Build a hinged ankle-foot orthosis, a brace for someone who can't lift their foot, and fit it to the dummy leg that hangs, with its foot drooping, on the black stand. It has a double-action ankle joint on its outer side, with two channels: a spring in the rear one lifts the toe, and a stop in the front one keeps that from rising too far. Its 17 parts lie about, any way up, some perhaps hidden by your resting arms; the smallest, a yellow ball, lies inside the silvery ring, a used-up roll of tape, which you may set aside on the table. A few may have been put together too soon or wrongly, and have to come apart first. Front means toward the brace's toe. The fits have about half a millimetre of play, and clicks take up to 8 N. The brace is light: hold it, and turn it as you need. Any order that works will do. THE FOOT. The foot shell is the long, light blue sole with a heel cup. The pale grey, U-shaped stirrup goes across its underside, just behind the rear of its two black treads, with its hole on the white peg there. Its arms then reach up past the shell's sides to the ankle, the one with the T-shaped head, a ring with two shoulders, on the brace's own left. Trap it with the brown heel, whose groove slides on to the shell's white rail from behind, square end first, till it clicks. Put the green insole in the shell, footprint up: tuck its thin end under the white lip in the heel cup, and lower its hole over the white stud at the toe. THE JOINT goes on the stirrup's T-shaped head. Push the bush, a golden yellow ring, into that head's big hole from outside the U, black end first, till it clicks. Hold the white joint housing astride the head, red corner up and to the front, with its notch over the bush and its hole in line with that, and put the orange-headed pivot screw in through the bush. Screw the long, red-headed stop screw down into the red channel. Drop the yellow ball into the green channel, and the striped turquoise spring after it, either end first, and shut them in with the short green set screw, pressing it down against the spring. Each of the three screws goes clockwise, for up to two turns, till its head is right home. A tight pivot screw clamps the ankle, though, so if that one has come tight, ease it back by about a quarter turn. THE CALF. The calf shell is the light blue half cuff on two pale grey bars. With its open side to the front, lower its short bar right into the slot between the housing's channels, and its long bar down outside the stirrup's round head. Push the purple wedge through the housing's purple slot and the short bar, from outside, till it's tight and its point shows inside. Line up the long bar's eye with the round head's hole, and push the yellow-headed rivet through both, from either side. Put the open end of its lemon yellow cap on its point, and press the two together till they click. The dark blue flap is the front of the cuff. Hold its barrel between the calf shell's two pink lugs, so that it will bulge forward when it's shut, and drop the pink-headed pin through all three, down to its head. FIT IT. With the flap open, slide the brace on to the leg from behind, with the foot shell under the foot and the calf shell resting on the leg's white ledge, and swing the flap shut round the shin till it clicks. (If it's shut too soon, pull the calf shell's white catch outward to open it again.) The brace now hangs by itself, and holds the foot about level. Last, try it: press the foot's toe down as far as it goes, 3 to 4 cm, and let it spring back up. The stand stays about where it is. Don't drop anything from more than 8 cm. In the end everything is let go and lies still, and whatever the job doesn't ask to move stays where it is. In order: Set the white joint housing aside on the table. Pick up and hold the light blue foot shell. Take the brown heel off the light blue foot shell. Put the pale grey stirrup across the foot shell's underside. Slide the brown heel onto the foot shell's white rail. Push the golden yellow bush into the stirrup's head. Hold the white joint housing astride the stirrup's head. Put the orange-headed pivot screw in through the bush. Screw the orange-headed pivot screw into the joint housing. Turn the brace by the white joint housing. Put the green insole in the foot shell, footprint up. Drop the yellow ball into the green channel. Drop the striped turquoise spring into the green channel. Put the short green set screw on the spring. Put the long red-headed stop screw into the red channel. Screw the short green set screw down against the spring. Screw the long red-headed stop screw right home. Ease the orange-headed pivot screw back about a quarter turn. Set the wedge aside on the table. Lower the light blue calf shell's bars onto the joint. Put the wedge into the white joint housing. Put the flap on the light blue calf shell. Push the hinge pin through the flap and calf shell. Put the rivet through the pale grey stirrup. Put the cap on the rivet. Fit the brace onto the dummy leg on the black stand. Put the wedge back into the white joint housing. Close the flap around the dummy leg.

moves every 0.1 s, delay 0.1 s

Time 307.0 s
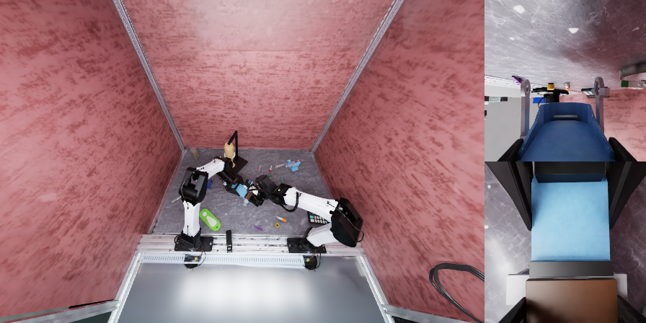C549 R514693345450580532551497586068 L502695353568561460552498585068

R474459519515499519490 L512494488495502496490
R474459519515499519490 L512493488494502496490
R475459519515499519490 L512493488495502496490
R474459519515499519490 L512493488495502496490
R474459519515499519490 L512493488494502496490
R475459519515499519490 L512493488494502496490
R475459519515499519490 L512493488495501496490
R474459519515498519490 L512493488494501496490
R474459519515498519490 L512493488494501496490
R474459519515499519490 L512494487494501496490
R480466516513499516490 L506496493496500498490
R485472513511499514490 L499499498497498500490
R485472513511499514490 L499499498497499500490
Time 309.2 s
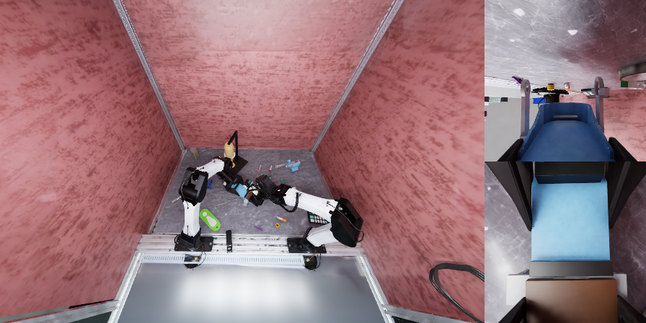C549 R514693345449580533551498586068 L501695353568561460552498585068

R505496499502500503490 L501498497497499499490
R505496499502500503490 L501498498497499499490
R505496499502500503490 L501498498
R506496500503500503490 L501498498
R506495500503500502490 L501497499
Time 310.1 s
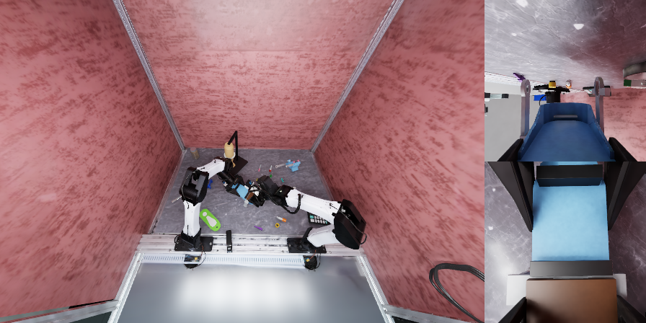C549 R515692344447578533552499586068 L502694352569559458552500585068

R500500502 L498501501
L498501501
L498501501
L498501501
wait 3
R497497502502499500490 L501500499
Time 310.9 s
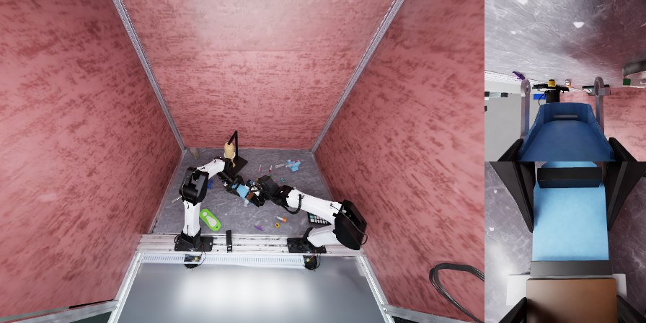C549 R515692344446577533551499586068 L502694352569559458552500586068

R495494503503499501490 L503500497
R493491504504499503490 L504500496500501500490
R491488506505500504490 L504499496
R489485508505500505490 L505498495
R487482509506500506490 L506498494499501499490
R485478511508500507490 L506498494
R483475513509500508490 L507497494
R481472514510500509490 L507497493499502498490
R479469516510500511490 L508496492498502498490
R476466517511500512490 L509496491498502498490
R474463519512500513490 L510495491498502498490
R475463519512500513490 L510495491498502498490
R473460520513500514490 L511495490498502497490
R471458521514500515490 L511495490498502497490
R470456522514500515490 L512494489498503497490
R469454523515500516490 L512494489497503497490
R467452524516500517490 L513494488497503497490
R466450525516500518490 L513493488497503496490
R466450525516500518490 L513493488497503496490
R466450525516500518490 L513493488497503496490
R466450525516500518490 L513493488497503496490
R466450525516500518490 L513493488497503497490
R466450525516500517490 L513493488497503497490
R466450525516500517490 L513493488497503497490
R466450525516500518490 L513493488497503496490
R466450525516500518490 L513493488497503496490
R466450525516500518490 L513494488497503497490
R466450525516500517490 L513493488497503497490
R466450525516500517490 L513493488497503497490
R466450525516500518490 L513493488497503497490
R471456522514500515490 L508495491498502498490
R476462519512500512490 L504498495498501499490
R481468516510501510490 L500499498499500501490
R485474513508501508490 L497501500500499502490
R489479510506501506490 L497501499
R492483508504501504490 L498501498
R494486506503501503490 L498501498
R494486506503501503490 L498501498
R496488505503501502490 L498501498
R497491504502501501490 L499501498
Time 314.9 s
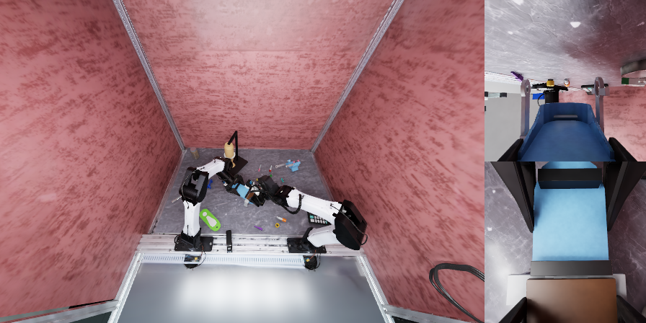C549 R515692345446577534551497586068 L502694352570558459552499586068

R499493502501501500490 L499501499
R501495501500501499490 L499501499
R502497500500502498490
R503498500
R503497500
R503497500
R503498500
R503498500
R503498500
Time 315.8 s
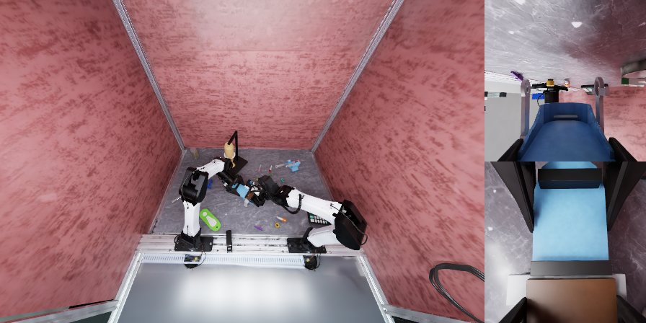C549 R515692345446577534550497586067 L502694352570558459551499586068

R503498500
R503498500
R503498500
R502498501
R502498501
R501499502 L498501501
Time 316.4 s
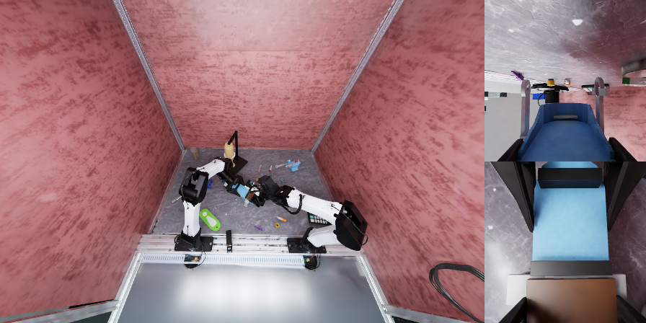C549 R515692344447578534551497586067 L503694351570558459552499586068

R501499502 L498501501
R501499502 L498501501
R501500502 L498501501
R501500502 L498501501
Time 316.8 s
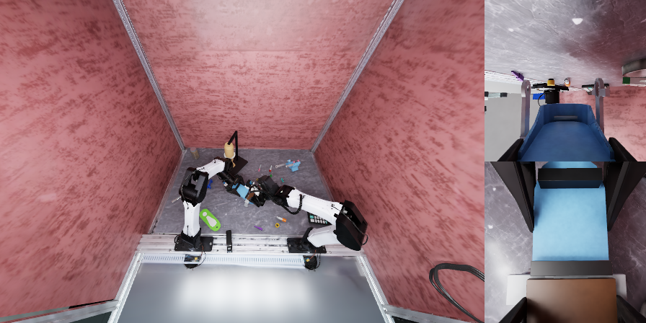C549 R515691344448578534551497586067 L503694351570558459552499586068

R501502503498500501490 L498501501
R501505503495500503490 L498501501
R500505503496500503490 L498501501
R500505502496499503490 L498501501
R499505501496499502490 L498501501
R499505501497499502490 L498501501
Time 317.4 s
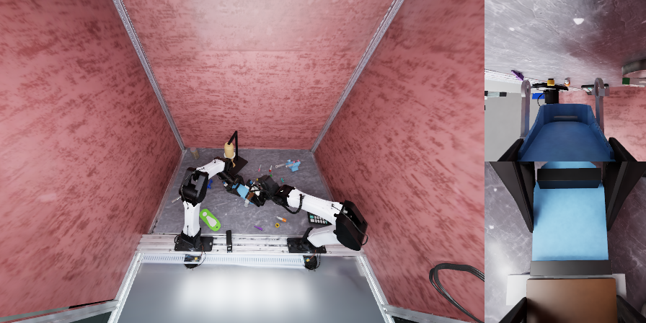C549 R515691344447578533551498586067 L503694351570558459551500586068

R499505501497499502490 L498502501
R499505501497499502490 L498501501
R499505501497500501490 L498501501
R499504501 L498501501
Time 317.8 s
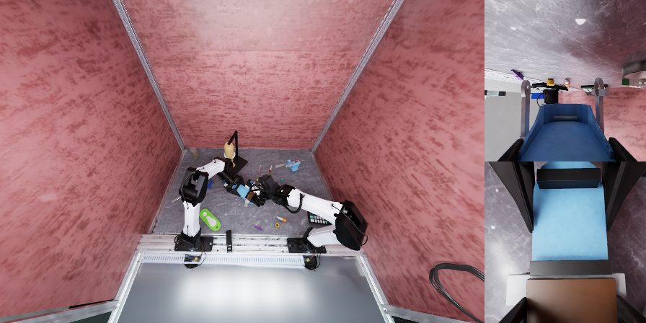C549 R515692344446578532550500586067 L503694351570559459550502586068

R499504501 L499501501
R500503500 L500501501502502499490
R501503500 L501500500502502499490
R501502499 L501500500502502498490
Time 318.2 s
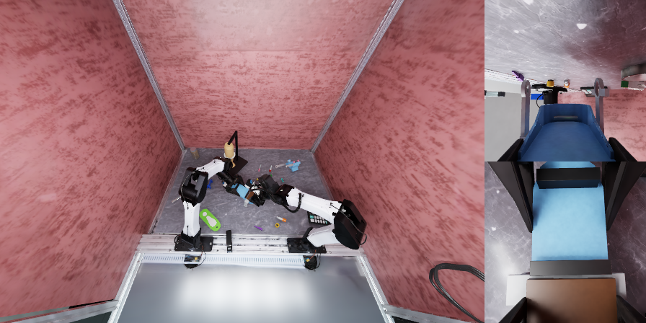C549 R515692345445578531550501587067 L502694352569559459550502587068

R501504499498500500490 L501500500502502498490
R500506498498499501490 L501500500502502498490
R500506498 L502500500502502498490
R501506497 L502500500502502498490
R502506497 L503500500502502498490
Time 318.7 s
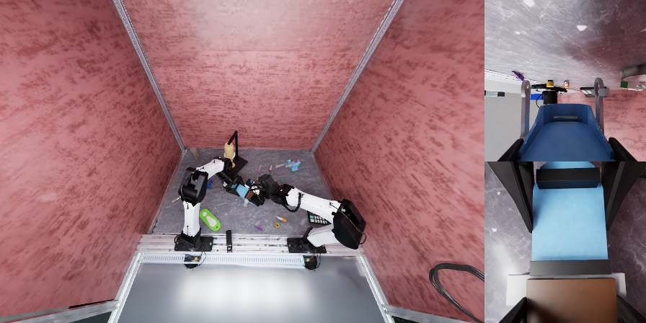C549 R514692345444577531550501587067 L501694352569559459549502587068

R502506497 L503500499502502498490
R502506497 L503500499502502498490
R501506497 L502500500
R501506497 L502500500
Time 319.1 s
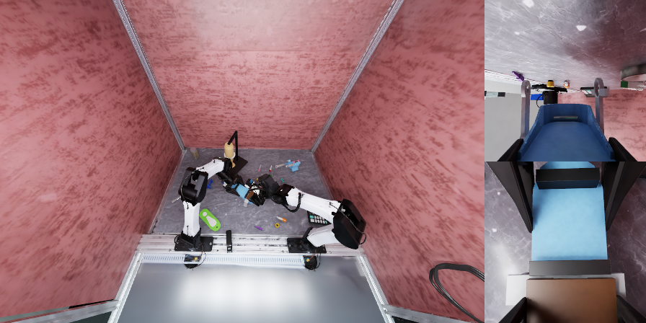C549 R514692345444577531550501587068 L501694352569559459550502587068

R502506497
R502505497 L502499500
R502504497 L501498501
R502504497 L501498501
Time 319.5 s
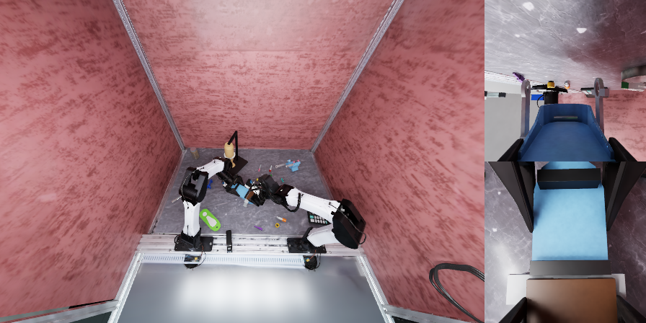C549 R514693345444577530549502587068 L501695352569560459550502586068

R501505495 L501498501
R499506493499500498490 L501498501
R499506493 L501497501
R500506493499501497490 L502497501
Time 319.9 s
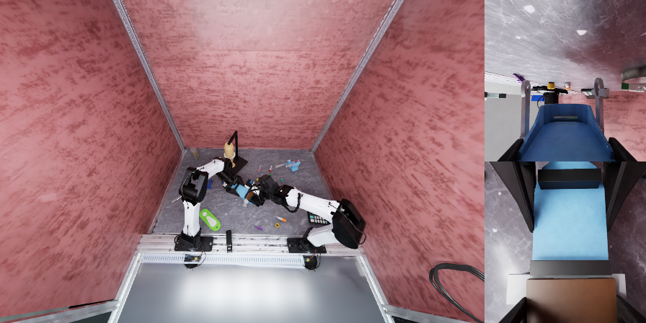C549 R514693345443577531549502587068 L501695352568560459551502586068

R500505493498501497490 L502497500
R500505494498500498490 L502497501
R500505494 L502497500
R500505494 L502497500
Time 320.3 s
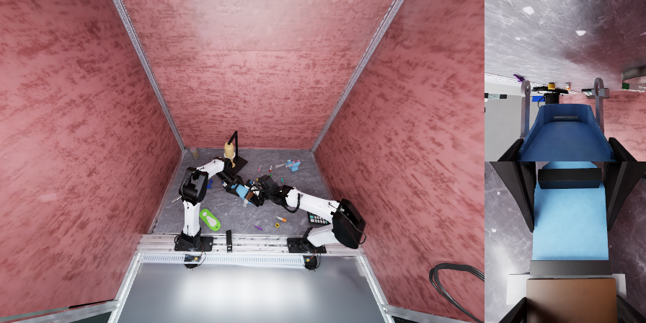C549 R514693345444577531550501587067 L501695352568560459551501586068

R500505494 L502497501
R500505494 L502497501
R501505495 L502497501
R501505495 L502497501
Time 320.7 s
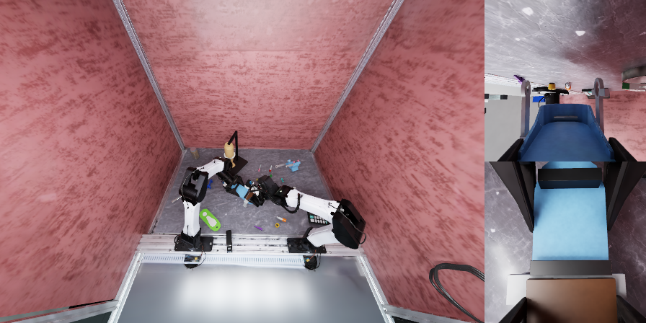C549 R514693345444577532550500587068 L501695352568560459551501586068

R502504496 L502497501
R502504496 L502497501
R502504496 L502497501
R502504497 L502497501
R502504497 L502497500
R502504497 L501497500
R502504497 L501497501
R502504497 L501497501
R502504497 L501497500
R502504497 L502497500
R502504497 L501498500
R502504497 L501498501
R502504497 L501497501
R502503497 L501497501
R502503497 L501497501
R502503497 L501498501
R499500499500500500490 L503497499499500498490
R497497501501500501490 L506496497
R495494503502500502490 L507495497499501497490
R492491505504500504490 L508494496499501497490
R489487508505499505490 L508493496498501496490
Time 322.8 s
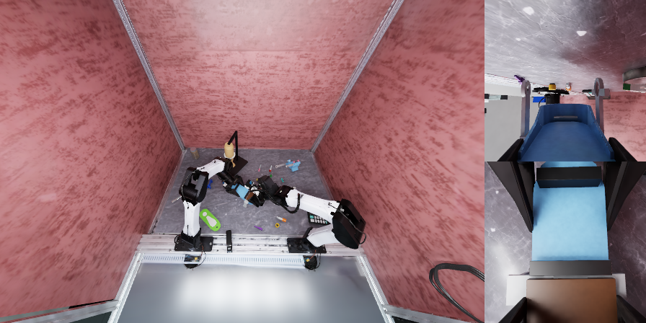C549 R514694344445577531551501586068 L501695352568561458551501586068

R487484510506499506490 L509492495498501495490
R485481511507499508490 L511491494498501494490
R482478513508499509490 L512491494497501494490
R480475515509499510490 L513490493497501493490
R478472517511499511490 L514489492497502493490
R476470518511499512490 L515488491497502492490
R475468519512499513490 L516488491496502492490
R474466520513499514490 L517487491496502491490
R472464522513499515490 L518487490496502491490
R470462523514499515490 L519486490496502491490
R469460524515499516490 L519486489496502490490
R469460524515499516490 L519486489496502490490
R469460523515499516490 L519486489495502490490
R469460523515499516490 L519485488495502490490
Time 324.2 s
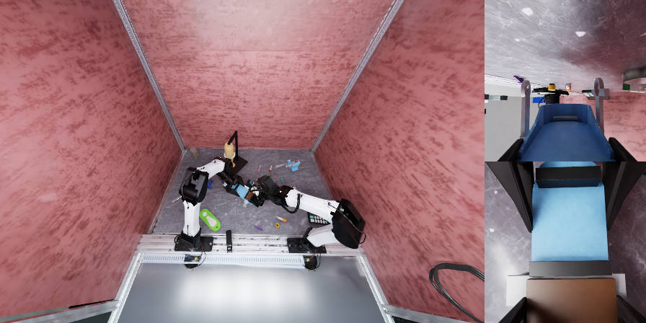C549 R514694345445577532551501586068 L501696352568561459551501586068

R469460523514498516490 L519485488495502490490
R469460523514499516490 L519485488495502490490
R469460523514498516490 L519485488495502490490
R469460523514498516490 L519485488495502490490
R469460523514498516490 L519485488495502490490
R469460523514498516490 L519485488495502490490
R469460523514498516490 L519485488495502490490
R469460523514498516490 L519485488495502490490
R469460523514498516490 L519485488495502490490
R469460523514498516490 L514488492496501492490
R469460523514498516490 L508491496497500494490
R474465520513499514490 L504494498498500497490
R478470517511499512490 L500497501499500499490
R483475513508499509490 L501496500
R488481510506499507490 L501496500
R491485508505499505490 L501496500
R494488506504499504490 L501496500
R496491504503500503490 L501496499
R496491504503500503490 L501496499
R498493503502500502490 L501496499
R499496502501500501490 L502497499
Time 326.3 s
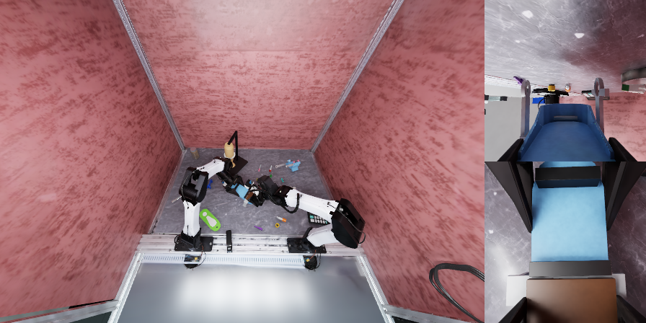C549 R514694345445577532551501586068 L501695352567562459551501586068

R501498500500499500490 L502497499
R503500498499499499490 L502498499
R504502497 L502498499
R504502497 L502498499
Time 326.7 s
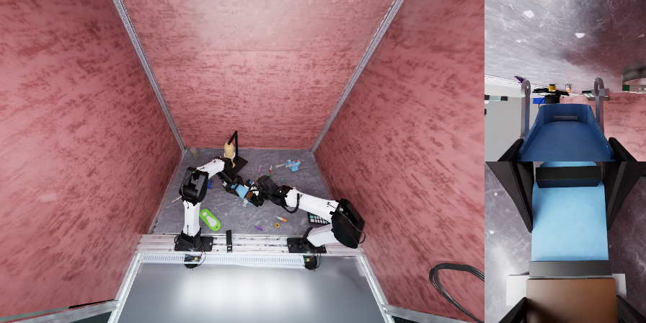C549 R514694345444577532551501586068 L501695352567562459552501586068

R504502498 L502498500
R504502498 L502498500
R504502498 L502497500
R504502498 L502498500
R504502498 L502498500
R504502498 L502498500
R503502498 L502498500
R503503498 L502498500
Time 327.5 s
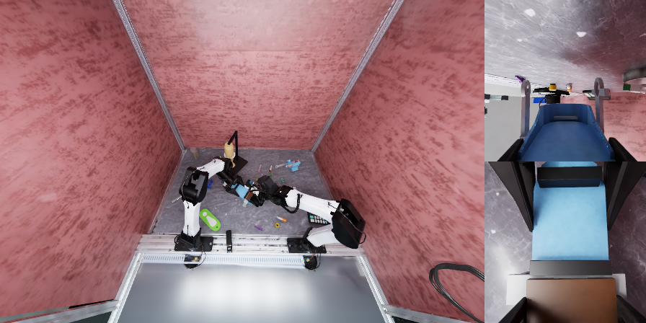C549 R514693345444577532551501586068 L501695352567561458552501585068

R503503498 L501499501
R503503498
R502502499
R502502499
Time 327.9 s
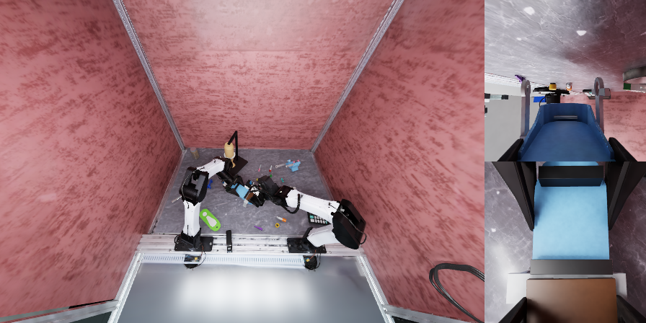C549 R514693344444577532550501587068 L501695352568561458552501585068

R502502499
R501502499
R501502499
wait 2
R498498501500501500490 L503498499500500499490
R496495503502500501490 L505498497
R494491505503500503490 L506497496500500498490
R491488506504500504490 L506496496499501497490
R489484508505500505490 L507496496499501497490
R486481509506500507490 L508495495499501496490
R484478511507500508490 L509494494499501496490
R482475513508500509490 L510494493498501495490
R480472515509500510490 L512493493498501495490
R478469516510500512490 L513493492498501494490
R476465518511500513490 L514492491497502494490
R474462520512500514490 L515491490497502493490
R472459521513499515490 L516490489497502493490
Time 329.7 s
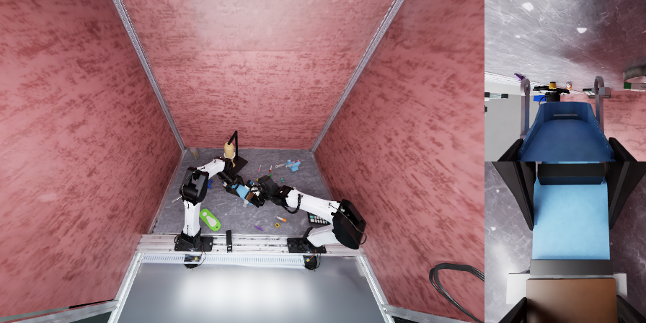C549 R514694344445577531550501586068 L502695352568560458552502585068

R470455523515499516490 L517490488497502492490
R468452524516499518490 L518489488496502492490
R465449526517499519490 L519488487496502491490
R463445527518499520490 L520488486496503491490
R461442529519499522490 L521487485495503490490
R461442529519499522490 L521487485495503490490
R461442529518499521490 L521487485495503491490
R461442529518499521490 L521487485495503491490
R461442529519499521490 L521487485495503491490
R461442529519499522490 L521487485495503491490
R461442529518499521490 L521487485495503491490
R461442529518499521490 L521487485495503491490
R461442529519499522490 L521487485495503491490
R461442529519499522490 L521487485495503491490
R461442529518499521490 L521487485495503491490
R461442529518499521490 L521487485495503491490
R461442529519499522490 L521487485495503491490
R461442529518499522490 L521487485495503491490
R500500500500500500490 L500500500500500500490
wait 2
R498498500
R498498500501499501516
R498499500501499501516
R498499500501500501515
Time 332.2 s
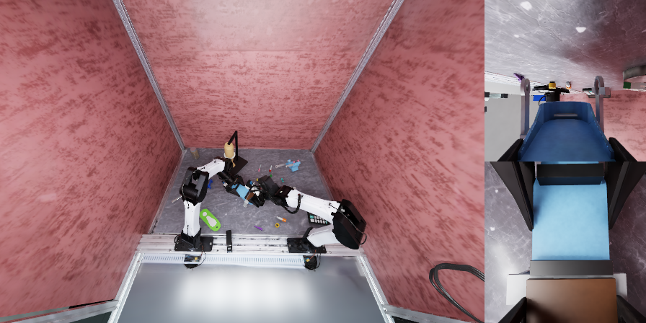C549 R515695343446578530551502586082 L502695352568560458552501586068

R495495503502500502500
R494493505503500503500
R493492506503500503500
R490488509504500505500 L497505498501501503490
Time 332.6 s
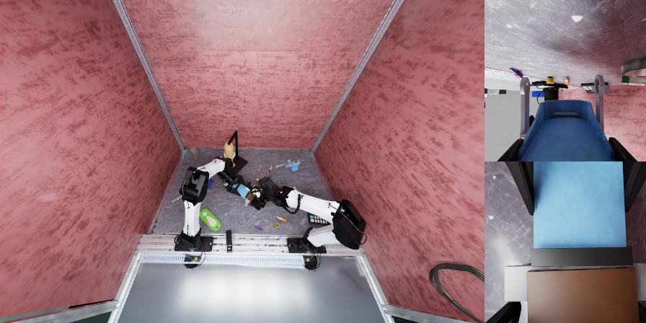C549 R517697342448580529551502586083 L504693352571556457551500586068

R490488509504500505500 L493509500501501505490
R490488509505500505500 L493509500501501505490
R496480506505500505500 L493508500501501505490
R503472504504501505500 L493508500501501505490
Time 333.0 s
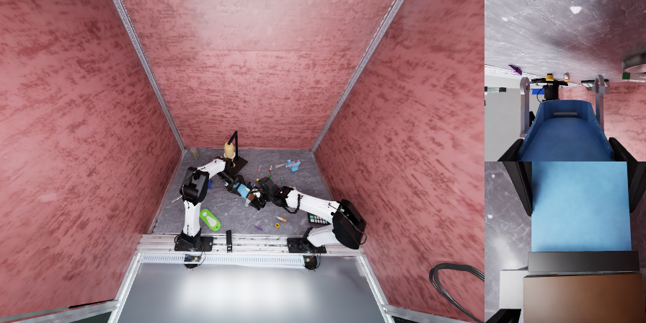C549 R517697342448580529551502586083 L504693352571555457552500586068

R508465501504501505500 L494508499501501505490
R512459497504500504500 L495507499501500505490
R510468497503500503500 L496506499500500504490
R508483496 L497504499
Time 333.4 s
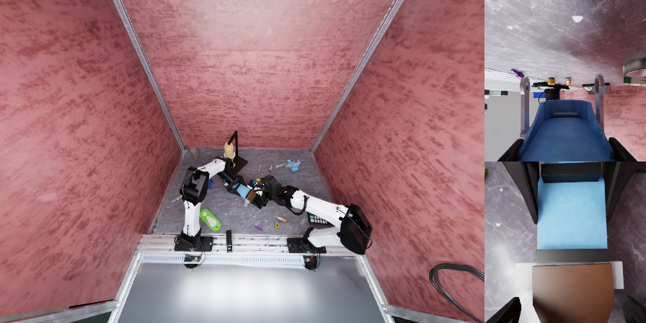C549 R518687342443576533551501586083 L503694352569559457552500585068

R507495496 L499502499
R506498497
R506497498
R505497499
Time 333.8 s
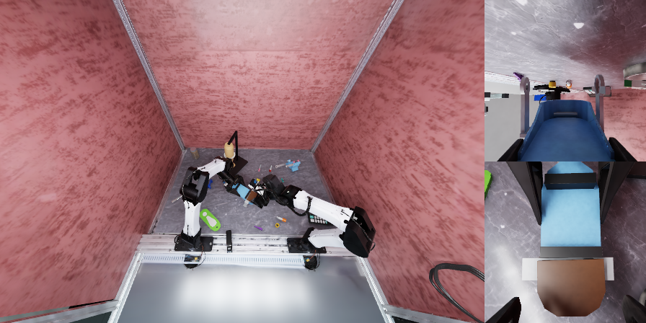C549 R519687342444576532551502586083 L502694351568560457553501585068

R504496499
R502495500
R500494500
R499496501
